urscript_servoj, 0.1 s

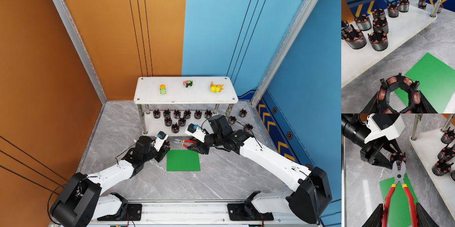R joints 34 77 61 -31 -28 -26, 255 -31 201, 23 72 -65, 95 -31 -1, 46. L joints -29 71 26 14 13 7, 290 97 114, 61 -61 -51, -70 -71 1, 50. Camera -133 65 874, 66 0 -76, 0 -100 0
servoj([0.5983, 1.3355, 1.0637, -0.5417, -0.4903, -0.4472]) # right
rq_move(131) # right
servoj([-0.5099, 1.2471, 0.4578, 0.2385, 0.2322, 0.1294]) # left
rq_move(122) # left

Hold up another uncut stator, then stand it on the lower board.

servoj([0.6445, 1.4184, 1.0767, -0.4445, -0.4386, -0.4006]) # right
rq_move(134) # right
servoj([-0.5421, 1.2339, 0.4824, 0.2853, 0.2037, 0.0978]) # left
rq_move(232) # left
